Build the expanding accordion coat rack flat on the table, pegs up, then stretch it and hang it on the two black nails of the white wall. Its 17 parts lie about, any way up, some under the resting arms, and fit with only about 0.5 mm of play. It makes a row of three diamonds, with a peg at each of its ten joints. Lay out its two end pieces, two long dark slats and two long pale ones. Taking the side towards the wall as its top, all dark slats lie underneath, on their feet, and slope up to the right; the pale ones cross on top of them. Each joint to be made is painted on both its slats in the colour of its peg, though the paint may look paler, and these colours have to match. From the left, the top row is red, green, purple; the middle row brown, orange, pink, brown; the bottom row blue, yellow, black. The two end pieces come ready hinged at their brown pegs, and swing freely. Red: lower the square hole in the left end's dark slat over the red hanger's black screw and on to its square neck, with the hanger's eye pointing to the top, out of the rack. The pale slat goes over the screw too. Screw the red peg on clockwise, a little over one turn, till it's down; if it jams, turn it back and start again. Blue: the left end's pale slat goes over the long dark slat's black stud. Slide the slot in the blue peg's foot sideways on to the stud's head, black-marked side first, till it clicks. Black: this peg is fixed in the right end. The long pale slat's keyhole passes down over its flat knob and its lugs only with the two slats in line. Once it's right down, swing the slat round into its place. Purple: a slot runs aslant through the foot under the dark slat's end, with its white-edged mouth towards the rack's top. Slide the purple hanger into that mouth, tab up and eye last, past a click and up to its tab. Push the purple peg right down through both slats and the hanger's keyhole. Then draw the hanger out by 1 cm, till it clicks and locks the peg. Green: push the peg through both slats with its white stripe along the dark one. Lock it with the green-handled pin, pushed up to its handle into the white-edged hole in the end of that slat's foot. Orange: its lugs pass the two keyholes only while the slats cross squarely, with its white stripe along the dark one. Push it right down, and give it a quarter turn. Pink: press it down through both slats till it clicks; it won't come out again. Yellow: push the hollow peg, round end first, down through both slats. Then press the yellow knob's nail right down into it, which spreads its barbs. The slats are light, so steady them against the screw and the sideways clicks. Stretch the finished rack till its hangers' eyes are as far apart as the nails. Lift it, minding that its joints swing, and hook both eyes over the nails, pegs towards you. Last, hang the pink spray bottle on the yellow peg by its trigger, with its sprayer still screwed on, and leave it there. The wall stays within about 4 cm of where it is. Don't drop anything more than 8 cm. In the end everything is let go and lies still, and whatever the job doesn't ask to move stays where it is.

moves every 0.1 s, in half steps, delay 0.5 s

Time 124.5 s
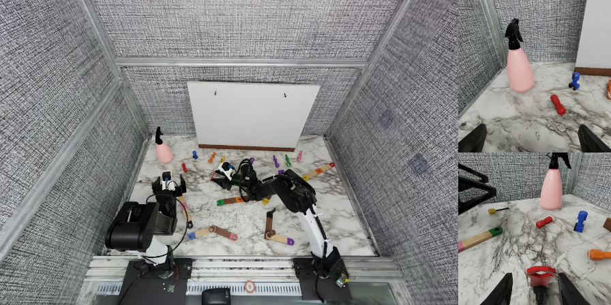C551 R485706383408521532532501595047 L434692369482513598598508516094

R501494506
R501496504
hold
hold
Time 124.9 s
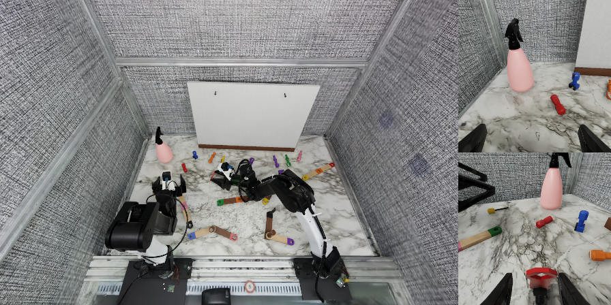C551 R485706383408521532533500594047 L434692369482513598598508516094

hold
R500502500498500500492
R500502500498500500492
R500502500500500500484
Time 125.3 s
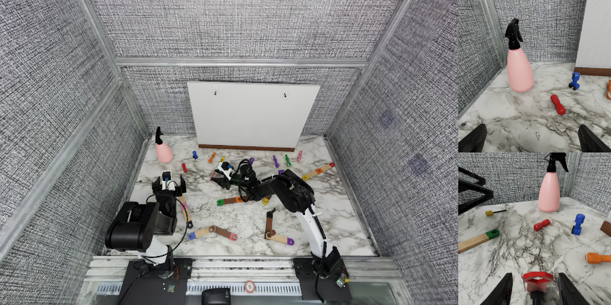C551 R485705384408519534534499594047 L434692369482513598598508516094

R500500500500500500484
R500500500500500500484
R500500500500500500484
R500500500500500500492
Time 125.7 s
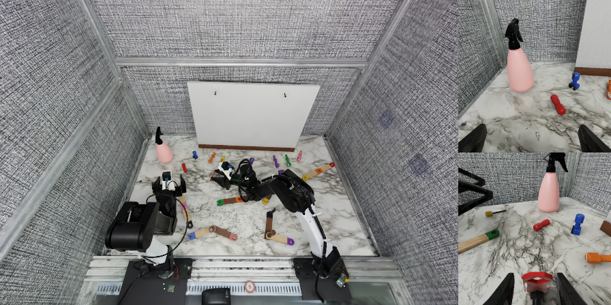C551 R485705384408519534534500594040 L434692369482513598598508516094

R500500500500500500492
R500500500500500500492
hold
hold
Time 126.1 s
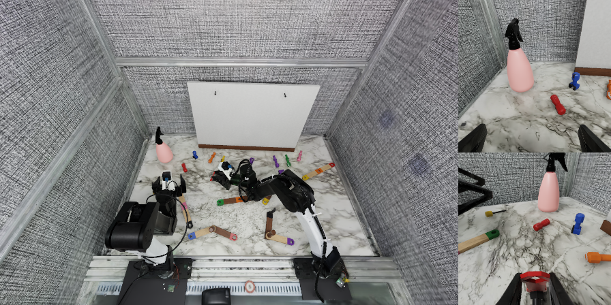C551 R485705384408519534534500594028 L434692369482513598598508516094

hold
R500474500
R500446500
R504434499492502500490
R506424499483504498490
R515430500473508499490
R523448500462510497490
R527470499454512497490
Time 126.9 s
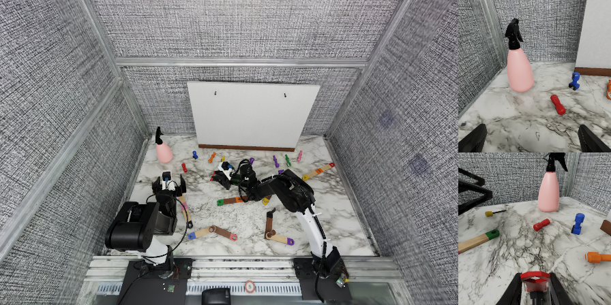C551 R485705384408520534534501594028 L434692369482513598598508516094

R528486495449514494490
R530490494449516494490
R531488494449518494490
R534484495450518496490
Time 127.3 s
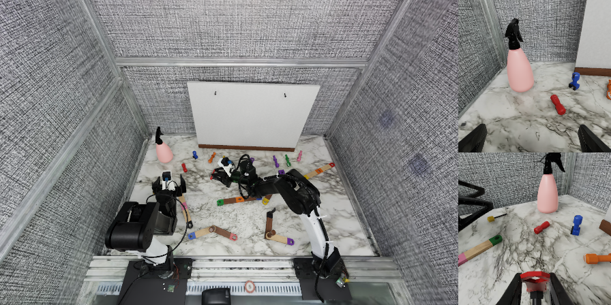C551 R486699384409525533537510592027 L434692369482513598598508516094

R534482495450518496490
R532482496451520496490
R530480496451520496490
R528474497453522495490
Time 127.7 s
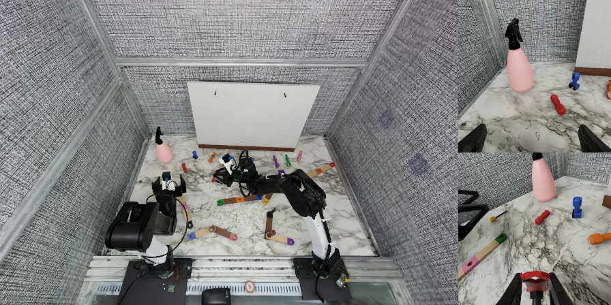C551 R488702382412536532543531584027 L434692369482513598598508516094

R528472497454522497490
R531472498453524495490
R532474496453524495490
R532476496455526495490
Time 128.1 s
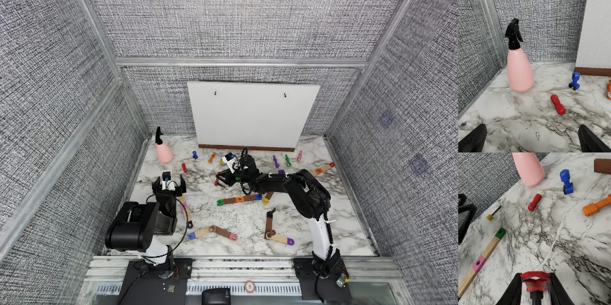C551 R493706380417548528552550569027 L434692369482513598598508516094

R531476494455526495490
R531476492455526495490
R531476492455528495490
R533476492457528492490
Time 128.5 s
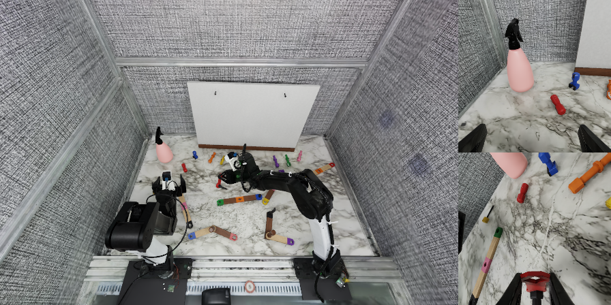C551 R495707379421556525560561552027 L434692369482513598598508516094

R535478491457528492490
R535480491456530491490
R534484489456530491490
R536488487456530489490
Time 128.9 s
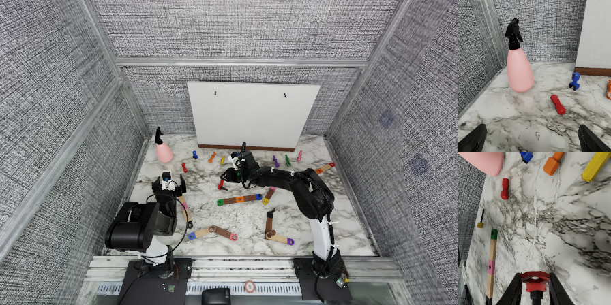C551 R499709378427565520568568526027 L434692369482513598598508516094

R535496485453530487490
R537504484453532485490
R539512484452532483490
R542524479450534482490
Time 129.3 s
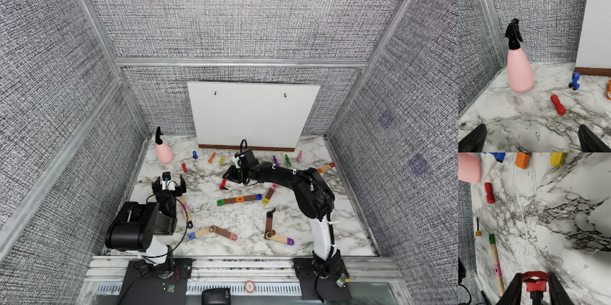C551 R502709377433572516573568502027 L434692369482513598598508516094

R544530476449534480490
R544528476449534480490
R542524477451534479490
R542522477451536479490
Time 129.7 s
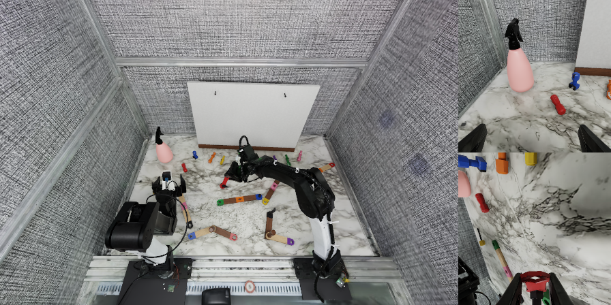C551 R504706376437576512574564482027 L434692369482513598598508516094

R543520475451536477490
R544522472451536477490
R546522470452536475490
R548522469452536475490
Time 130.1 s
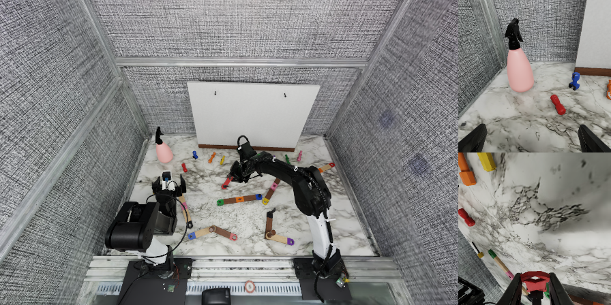C551 R507709375444582505574553458027 L434692369482513598598508516094

R546520470452536473490
R545520468452536473490
R547520465453538471490
R542522464461530475490
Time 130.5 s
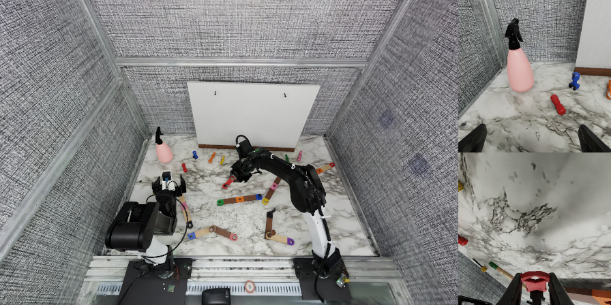C551 R510711374451587497567536435027 L434692369482513598598508516094

R537522466468522479490
R533522469473516484490
R530520474478512487490
R527518477481510488490
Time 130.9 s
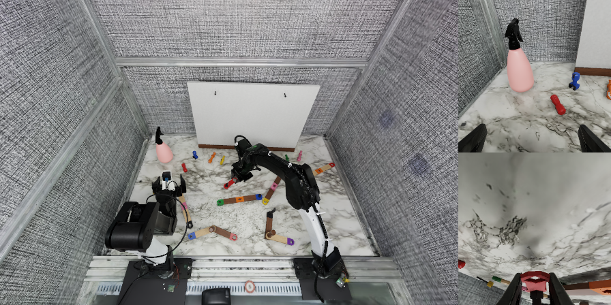C551 R513713373458590490557518420027 L434692369482513598598508516094

R524512479483508490490
R522508480485506491490
R522502480487504491490
R522500480488502493490
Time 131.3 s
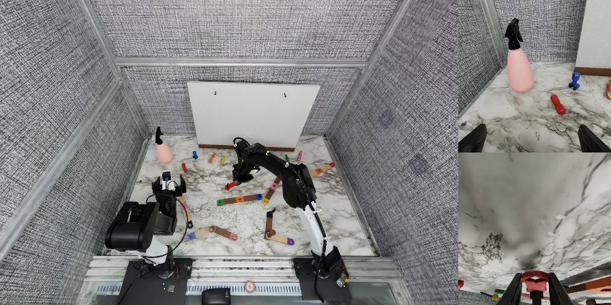C551 R514715371462591486551508414027 L434692369482513598598508516094

R522500480488502493490
R522500480488502493490
R518500483490502494490
R513500486493500496490
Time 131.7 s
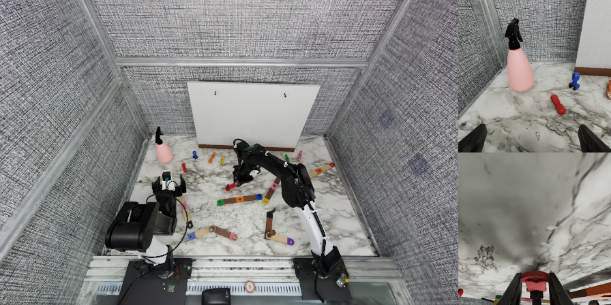C551 R515717371463592484548505413027 L434692369482513598598508516094

R506500490
R502500493
hold
hold
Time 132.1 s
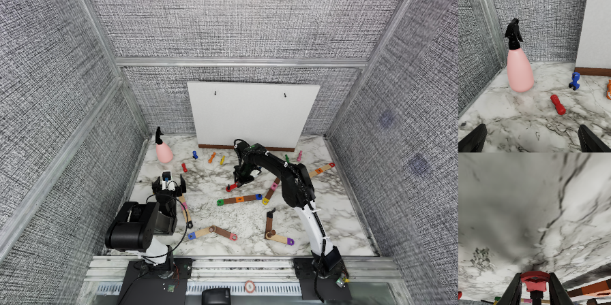C551 R516717370465592482548501412027 L434692369482513598598508516094

hold
R498506500
R499512502
R499516502500502500490
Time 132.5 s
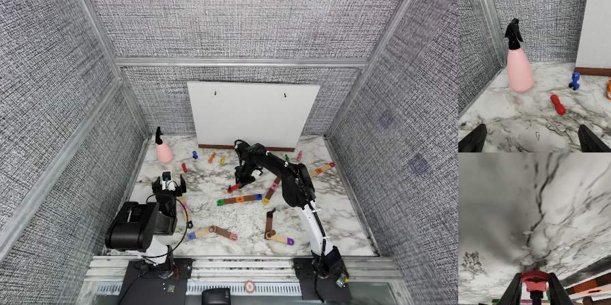C551 R517717369466592480547498412027 L434692369482513598598508516094

R499520502
R498524500
R500522498
R501520498
R501516498
R501514498
R501514498
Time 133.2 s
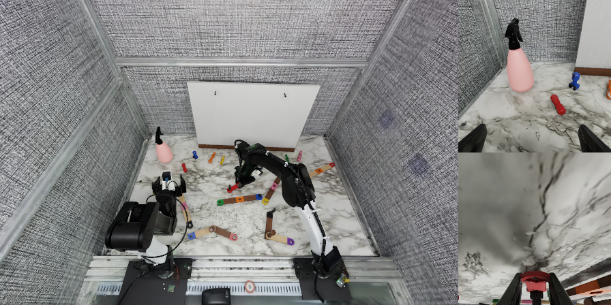C551 R517717369465592481547499412027 L434692369482513598598508516094

R501514496
R501512498
R501512498
R501510498
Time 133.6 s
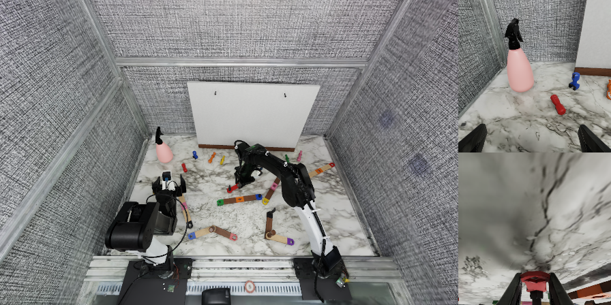C551 R517718369465592481547499412027 L434692369482513598598508516094

R501510498
R502508500
R504508501
R504508501
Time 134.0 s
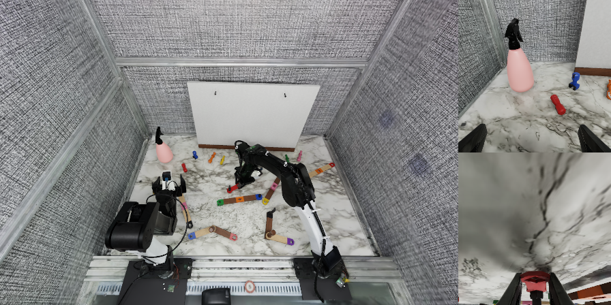C551 R517719369464591480547499412027 L434692369482513598598508516094

R504508501
R504508501
R504508501
R504508501
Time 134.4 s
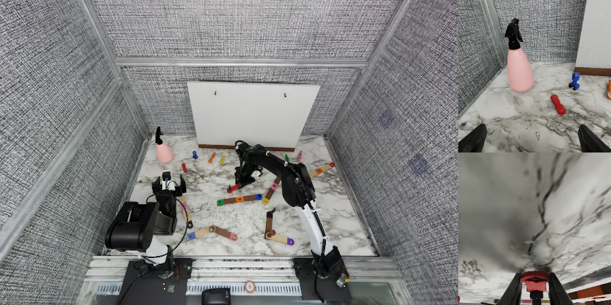C551 R517719369464591480546499411027 L434692369482513598598508516094

R504508501
R504508501
R502504500501500498526
R500502500501500498526
R497496497500500500518
R502498485493498498500
R504498484493498498500
R504498484493498498500
R504498484493498498500
R504498484493498498500
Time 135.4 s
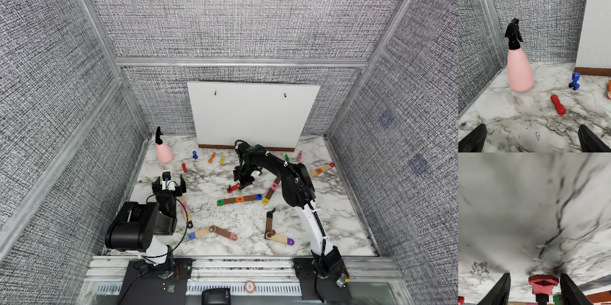C551 R516719371464592483545502411052 L434692369482513598598508516094

R504498484493498498500
R504498484493498498500
R504498484493498498500
R504498484493498498500
R504498484493496498500
R504498484493496498500
R504498484493496498500
R504498484494498500500
R504498484494498500500
R509472487494498500500 L500500500500500500460
R516444490494498500500 L500500500500500500460
R520430489496488501500 L500500500500500500463
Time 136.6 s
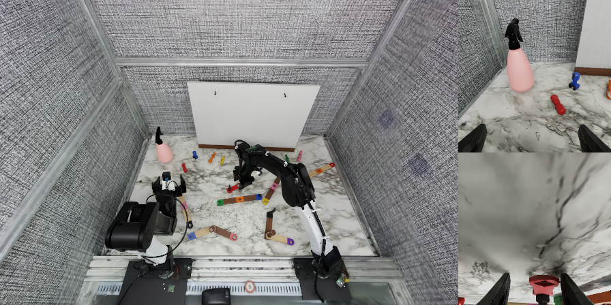C551 R516719371464592484545502411052 L434692369482513598598508516094

R514414490501478506500 L500500500500500500483
R509416487510464514500 L500500500500500500491
R512422482513456517500
R515424478515450519500
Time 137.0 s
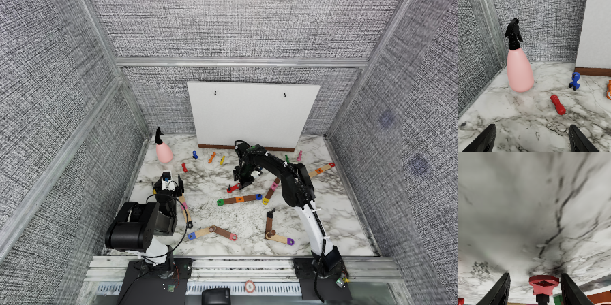C551 R518719371467593483545500411052 L434692369482513598598508516054

R513410480521448524500
R511400485525446527500
R508400490528444528500
R504406493528444528500
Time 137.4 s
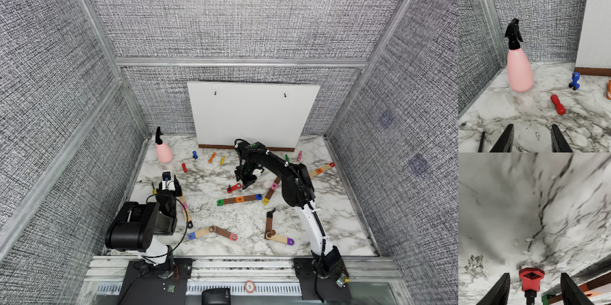C551 R522718369474594480556498417052 L434692369482513598598508516038

R504414493527442526500
R504420491525442527500 L525504500486508495500
R504420491525442527500 L552508501473516492500
R504418493525444527500 L573508502462520489500
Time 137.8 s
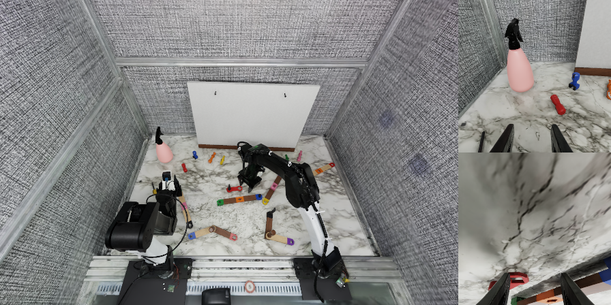C551 R528716365479595478575502434052 L434692369482513598598508516038

R504416493527444526500 L579520501454522489500
R504418491527442526500 L577550493440520491500
R504418491525442527500 L575566485432520493500
R504422491525442527500 L576562481432520493500
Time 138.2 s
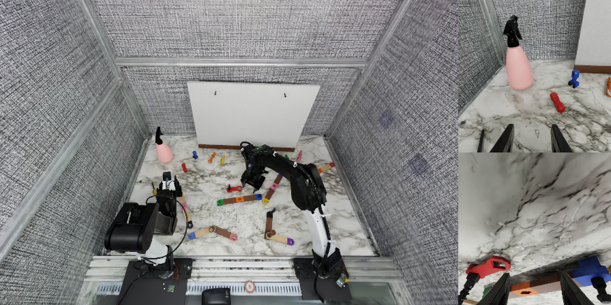C551 R533714362482596479590507457052 L436692369485517597599508513038

R504424491525442527500 L575552479436518494500
R505424488525442525500 L575546477437516496500
R501424489525442525500 L577544476437516496500
R502424491523442525500 L574548475435516498500
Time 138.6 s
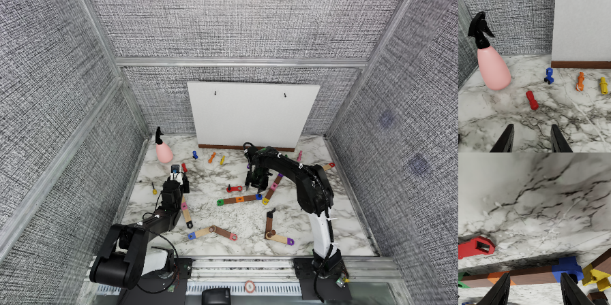C551 R537712360485597482598511483052 L449690371498534594600505500038

R503426489523442525500 L573546469436514500500
R503428489522442523500 L574544467435514502500
R505430486522442523500 L574540467435512504500
R503430487522440523500 L572536465436510506500
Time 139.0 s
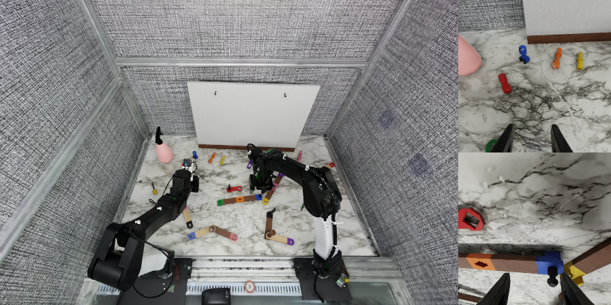C551 R542711358488598484599513507052 L460693371508555583599502490038

R503432487521440524500 L569534462436510508500
R503432487521440524500 L566532458437508512500
R502432485521442524500 L565532456438508514500
R502434483520442522500 L563530455437508518500
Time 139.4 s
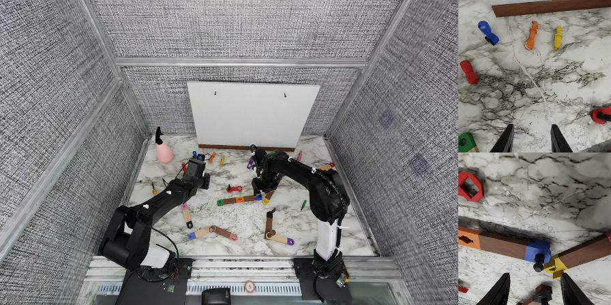C551 R546709356492599487592512537052 L475696371515577562598497480038

R502434485520440522500 L562528451435506521500
R500436485520442522500 L555526451438506522500
R500440485518446520500 L544524445440504524500
R495442489516456521500 L525520444448502524500
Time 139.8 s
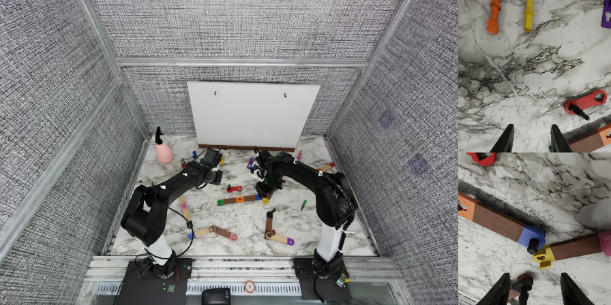C551 R550707354494599490580511559052 L487698372515589542597495475038

R495442489514454521500 L501514446461498518500
R500442485514452521500 L485508448473498515500
R495444487512462522500 L479504458480496511500
R494444485511462520500 L486502469485498508500
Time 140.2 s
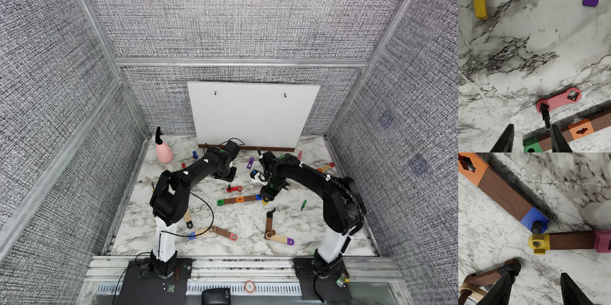C551 R554705352497600494559507580052 L503701372510598517595495471038

R492444485511462520500 L490502476487498507500
R495446481511462520500 L490502478489498505500
R492448484509472520500 L494502483491498504500
R492448485507474521500 L497504486493500504500
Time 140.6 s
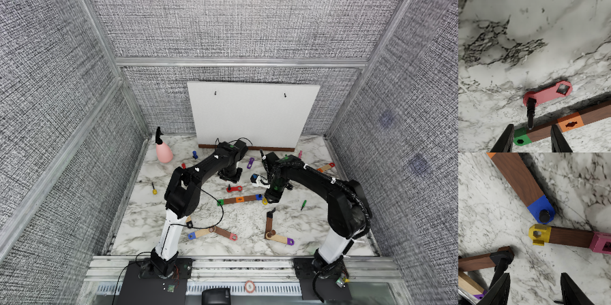C551 R556704351498600496544504590052 L505703369505600506595497470038

R490450486507474521500 L498504492
R493450481507470519500 L501504496
R493450481507472519500 L500502500
R488450485507478519500
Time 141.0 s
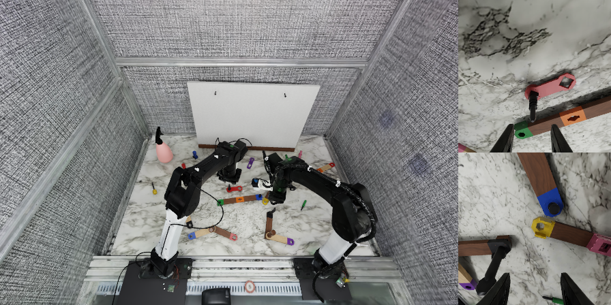C551 R558702350499600499526501596052 L503702367503600502596497472038

R484452487505486521500
R482454488504492522500
R482456488504496522500
R481454490504496522500
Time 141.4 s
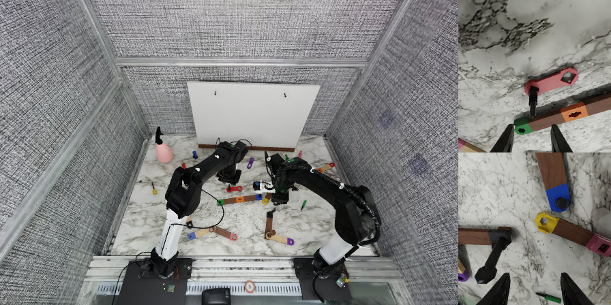C551 R559701349500600501514499599052 L503703365502600499596498472038

R481454490504498522500
R479458491503498520500
R480470493501498518500
R481482497497498513500
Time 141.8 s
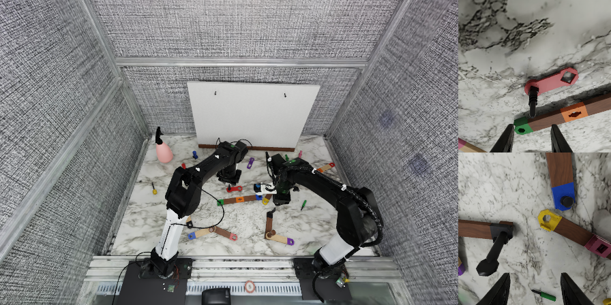C551 R559701348500600501510499600052 L503703365502600499596498472038

R484490500498500509500
R488494503
R494500501
hold
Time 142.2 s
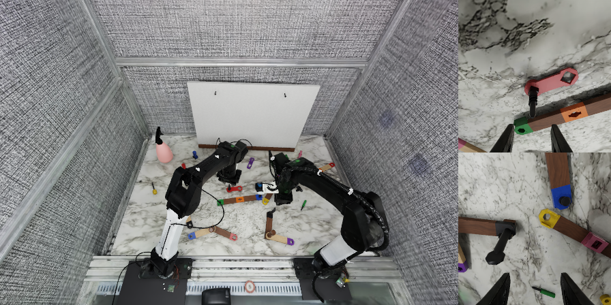C551 R559696347495600504509497600052 L503703365502600499596498472038

hold
hold
hold
hold
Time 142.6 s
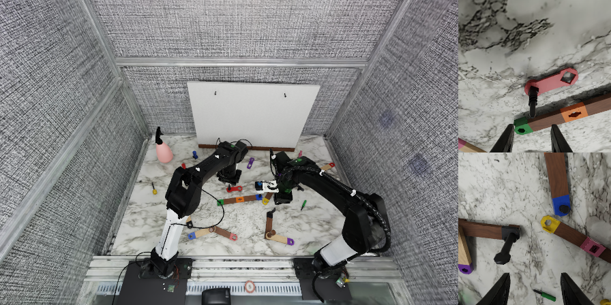C551 R557695347491600503509498600052 L503703365502600499596498472038

R502504501
R502504501
R502504501
hold
L499508502502512500494
L497518505502524500494
L495528505500536500500
L494534501499544502500
L496538499499546502500
L494540500499548502500
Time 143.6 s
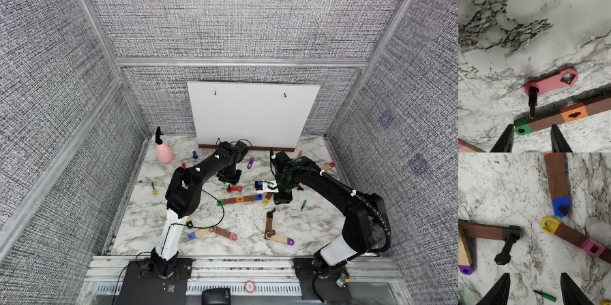C551 R557695347491600503509498600052 L503703366502600500596498471035

L493540498499536502500
L494540500499524502500
L494536500498514500500
L494534500498510500500
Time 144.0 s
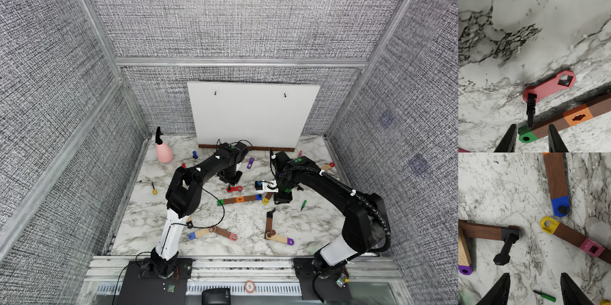C551 R557695347491600503509498600052 L504705367503600501590498456032

L491528498499506502500
L491526496
L491526496
L490528494
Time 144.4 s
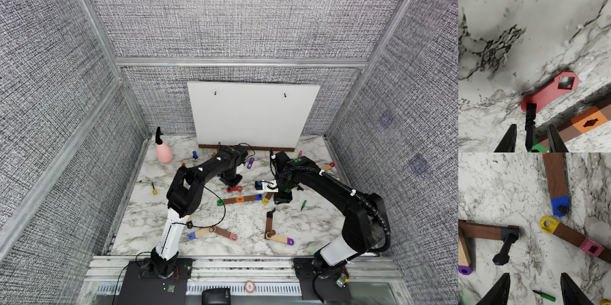C551 R557695348491600503509498600052 L504711367503600500581498442032

L491526496
L490520494
L490514494
L490512492
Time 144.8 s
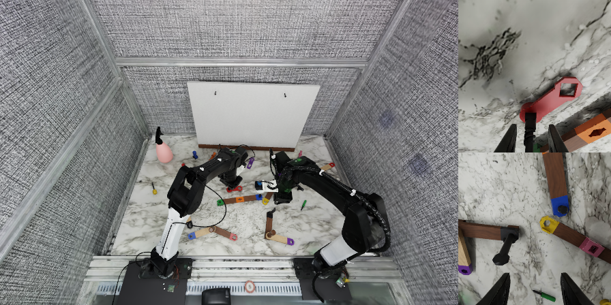C551 R557695348491600503509498600052 L504713368503600500580498440032

L488512493
L488510493
L490506494
L493502498
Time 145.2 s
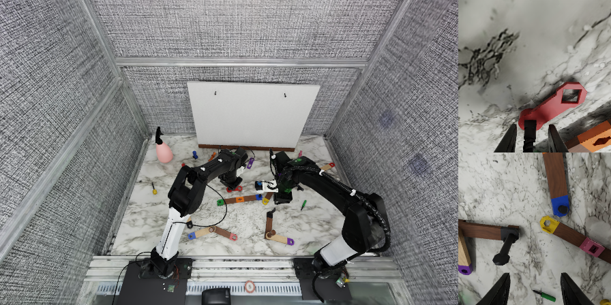C551 R557695347491600503509498600052 L505715368503600501580498440032

L496502499
hold
hold
hold
